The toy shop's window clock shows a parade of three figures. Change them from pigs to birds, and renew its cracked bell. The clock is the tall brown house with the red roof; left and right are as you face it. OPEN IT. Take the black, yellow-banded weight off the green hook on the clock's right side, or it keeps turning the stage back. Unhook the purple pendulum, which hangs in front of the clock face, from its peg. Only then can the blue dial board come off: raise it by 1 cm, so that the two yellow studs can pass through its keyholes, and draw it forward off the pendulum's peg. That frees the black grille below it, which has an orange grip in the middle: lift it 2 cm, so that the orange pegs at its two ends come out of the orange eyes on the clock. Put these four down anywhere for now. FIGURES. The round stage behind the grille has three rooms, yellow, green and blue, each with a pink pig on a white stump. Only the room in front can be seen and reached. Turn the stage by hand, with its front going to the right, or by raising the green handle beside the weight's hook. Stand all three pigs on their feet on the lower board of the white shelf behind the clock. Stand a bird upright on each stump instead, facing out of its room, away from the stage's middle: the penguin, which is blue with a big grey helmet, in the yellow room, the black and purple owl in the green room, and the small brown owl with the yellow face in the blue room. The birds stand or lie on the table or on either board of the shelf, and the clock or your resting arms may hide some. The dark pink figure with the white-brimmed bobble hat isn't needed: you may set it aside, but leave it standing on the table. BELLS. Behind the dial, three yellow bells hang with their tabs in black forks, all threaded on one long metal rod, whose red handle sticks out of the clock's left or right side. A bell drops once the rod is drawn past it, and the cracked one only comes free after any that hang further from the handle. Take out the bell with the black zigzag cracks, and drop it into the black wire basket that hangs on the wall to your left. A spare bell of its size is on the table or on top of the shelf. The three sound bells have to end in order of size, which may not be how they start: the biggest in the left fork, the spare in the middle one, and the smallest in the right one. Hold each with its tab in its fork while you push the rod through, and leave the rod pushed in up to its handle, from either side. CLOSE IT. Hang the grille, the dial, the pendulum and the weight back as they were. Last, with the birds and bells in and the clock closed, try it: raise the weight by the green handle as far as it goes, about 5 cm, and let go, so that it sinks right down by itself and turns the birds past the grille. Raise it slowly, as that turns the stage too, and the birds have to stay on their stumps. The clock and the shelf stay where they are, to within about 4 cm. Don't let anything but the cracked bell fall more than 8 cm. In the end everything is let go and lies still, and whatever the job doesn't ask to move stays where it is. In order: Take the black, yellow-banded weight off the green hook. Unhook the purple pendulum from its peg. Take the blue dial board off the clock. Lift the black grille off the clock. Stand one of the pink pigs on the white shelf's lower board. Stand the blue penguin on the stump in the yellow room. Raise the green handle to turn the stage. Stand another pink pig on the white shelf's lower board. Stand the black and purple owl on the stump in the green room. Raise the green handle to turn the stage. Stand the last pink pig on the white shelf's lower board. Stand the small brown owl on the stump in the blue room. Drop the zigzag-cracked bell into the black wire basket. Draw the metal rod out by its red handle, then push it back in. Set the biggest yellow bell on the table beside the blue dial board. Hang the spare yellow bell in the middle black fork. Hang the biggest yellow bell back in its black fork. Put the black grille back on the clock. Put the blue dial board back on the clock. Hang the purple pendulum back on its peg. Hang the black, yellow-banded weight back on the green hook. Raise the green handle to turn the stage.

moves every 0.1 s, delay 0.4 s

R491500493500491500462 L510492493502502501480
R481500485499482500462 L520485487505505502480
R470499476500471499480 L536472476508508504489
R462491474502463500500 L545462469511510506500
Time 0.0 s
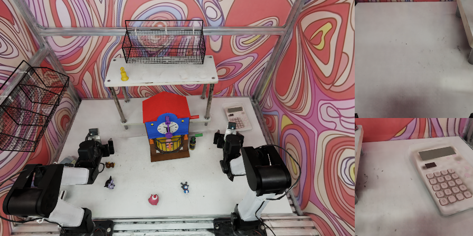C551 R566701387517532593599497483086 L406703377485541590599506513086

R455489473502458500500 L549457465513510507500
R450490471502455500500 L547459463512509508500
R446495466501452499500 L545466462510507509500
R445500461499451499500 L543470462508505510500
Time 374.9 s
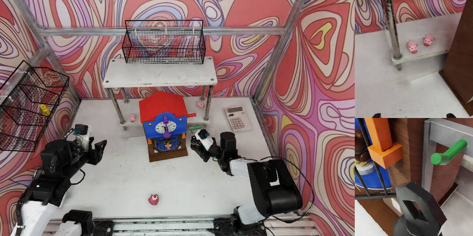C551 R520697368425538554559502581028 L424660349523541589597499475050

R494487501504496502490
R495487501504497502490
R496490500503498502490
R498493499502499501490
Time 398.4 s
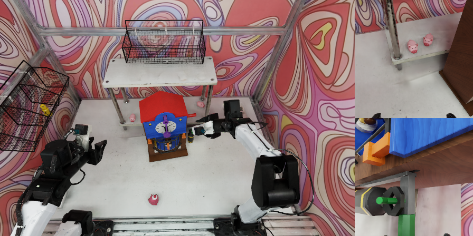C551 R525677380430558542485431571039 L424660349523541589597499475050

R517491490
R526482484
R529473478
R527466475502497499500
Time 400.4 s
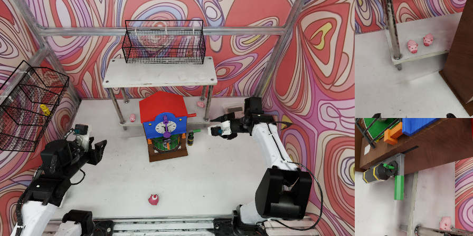C551 R539667372430558542486431571039 L424660349523541589597499475050

hold
hold
hold
hold
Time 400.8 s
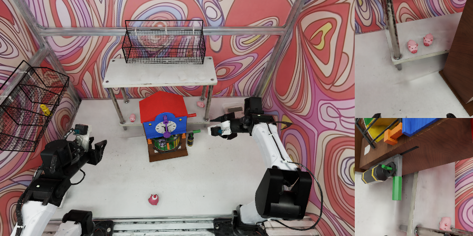C551 R539667372430558542486431571039 L424660349523541589597499475050

hold
hold
hold
hold
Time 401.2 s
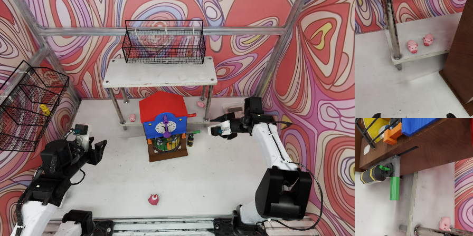C551 R539667372430558542486431571039 L424660349523541589597499475050

hold
hold
hold
hold
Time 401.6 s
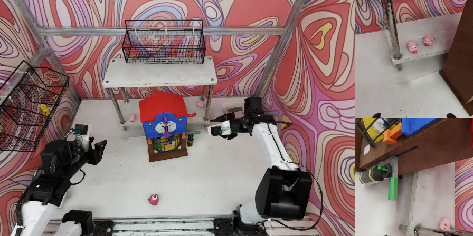C551 R539667372430558542486431571039 L424660349523541589597499475050

hold
hold
hold
hold
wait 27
done
